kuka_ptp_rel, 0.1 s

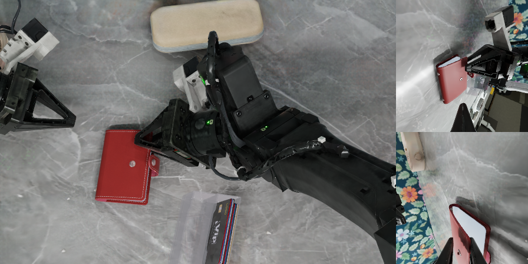R joints 31 128 83 -1 -38 57, 409 57 38, 14 80 -58, -13 -57 -81, 21. L joints -1 142 122 -86 55 19, 428 164 92, -18 -81 -56, -10 -55 83, 0. Camera 156 1 752, 34 -2 -94, -6 -100 0

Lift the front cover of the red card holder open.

R: GRIP(20.1)
